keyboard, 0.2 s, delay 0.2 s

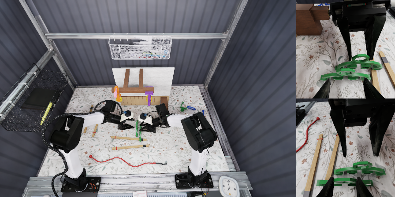R -45 815 431, -87 49 -5, -1 8 100, 34. L -103 811 459, 87 49 1, 0 1 -100, 49. Camera 891, 0 77 64, 100 0 0

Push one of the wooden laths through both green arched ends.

R> a2 w6 i1 x34
